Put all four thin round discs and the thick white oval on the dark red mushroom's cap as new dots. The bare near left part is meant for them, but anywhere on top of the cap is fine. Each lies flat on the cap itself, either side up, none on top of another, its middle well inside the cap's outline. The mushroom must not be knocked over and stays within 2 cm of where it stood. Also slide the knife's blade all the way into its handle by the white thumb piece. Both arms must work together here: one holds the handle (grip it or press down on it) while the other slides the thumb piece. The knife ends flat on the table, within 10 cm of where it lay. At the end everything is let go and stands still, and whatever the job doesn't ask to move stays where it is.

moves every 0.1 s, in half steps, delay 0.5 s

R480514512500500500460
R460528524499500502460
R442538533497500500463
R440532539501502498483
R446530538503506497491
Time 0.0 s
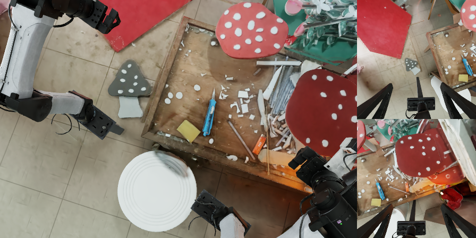C581 R588676247529587539579501438095 L447678352528590534580497440095

R467516528504510495500
R469518529503510497500
R464522532503510497500
R449532538501508498500
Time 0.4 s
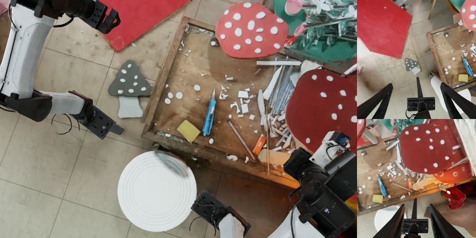C581 R581683251524590536581502442044 L447678352528590534580497440095

R461524530504508498500
R465520531504510498500
R461524535504510498500
R448532543501508498500
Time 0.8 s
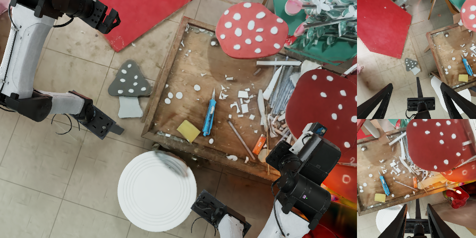C581 R572688255523591534582500442040 L447678352528590534580497440095

R461530535500508500500
R463530537500510500500
R459530539501510498500
R444536544500506500500
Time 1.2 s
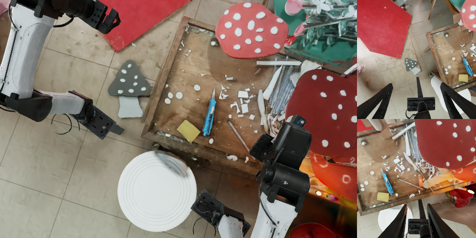C581 R563694260522592532582500443040 L447678352528590534580497440095

R458530536500506500500
R461530535500508500500
R456530539501508498500
R442536543500506500500
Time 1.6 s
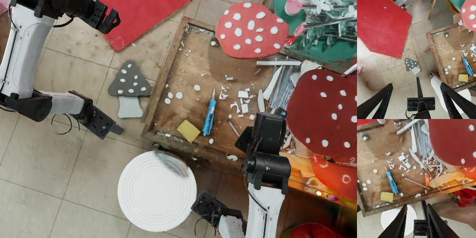C581 R555700265521593529582499443040 L447678352528590534580497440095

R455530536500506500500
R457528537500508500500
R455526540500508500500
R440530546
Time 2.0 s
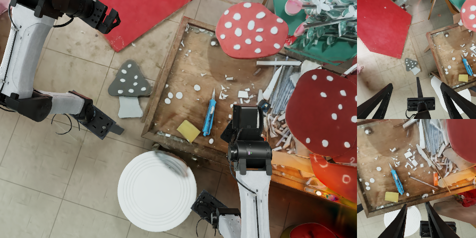C581 R546705270520594527583499444040 L447678352528590534580497440095

R452518544503504500500
R452514546504506501500
R450514549504506501500
R436522554503504503500
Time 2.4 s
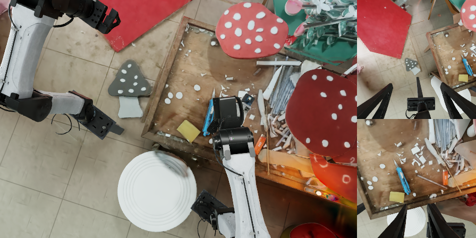C581 R536713275518596523583497444040 L447678352528590534580497440095

R449518541
R449520541502504501500
R445518543
R430526552500502503500
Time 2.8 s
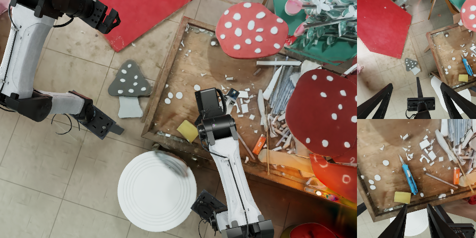C581 R529718280518596520583496444040 L447678352528590534580497440095

R444522537
R447524537500502503500
R444524537499502504500
R430530546498502506500
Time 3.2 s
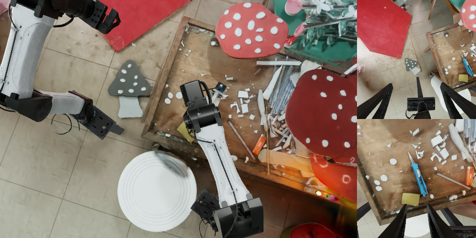C581 R520723286517597518583496444040 L447678352528590534580497440095

R438528535
R441534529496502505500
R443532526495502503500
R441534532496500505500
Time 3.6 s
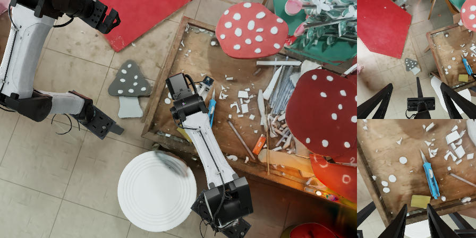C581 R512728292516597517583496445040 L447678352528590534580497440095

R444534524493500505500
R464524510493500502500
R474520507
R478518505
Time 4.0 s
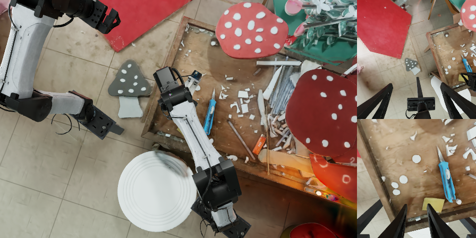C581 R503734298514598516584497445040 L447678352528590534580497440095

R476522504
R478526502
R480522502
R482518503496500502500
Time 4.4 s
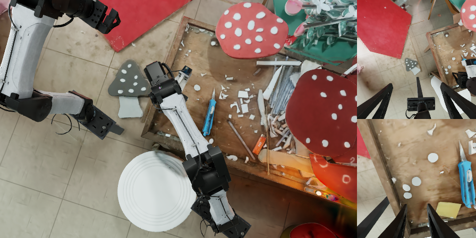C581 R495739303512598515584498446040 L447678352528590534580497440095

R482514506
R481516505
R481516505
R483512505
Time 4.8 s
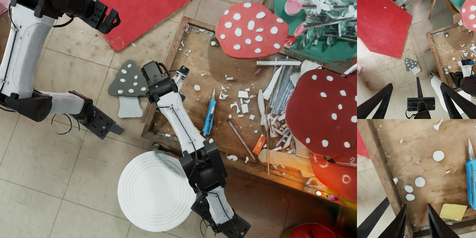C581 R493743303513598514584497446040 L447678352528590534580497440095

R485508503
R487504503
R487502503
R489502501
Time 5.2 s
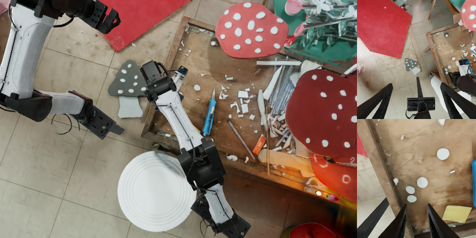C581 R492745304512598513584497446040 L447678352528590534580497440095

R489502501
R491504498
R497504497
hold
hold
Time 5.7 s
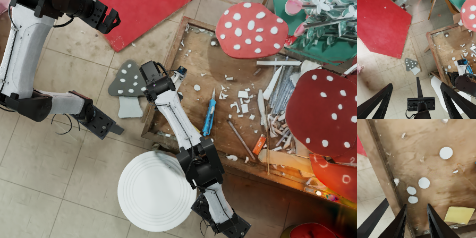C581 R491746304512598513584497446040 L447678352528590534580497440095

hold
hold
R497516497
R492532494
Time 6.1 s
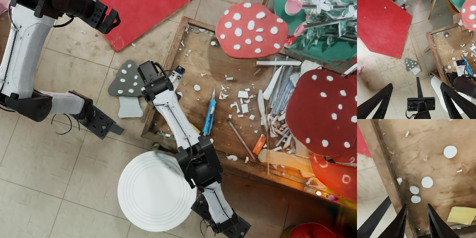C581 R490746305511598513584498446040 L447678352528590534580497440095

R492538494
R495544491
R498538493
R501532496
R501526496
R501522493
R501522493
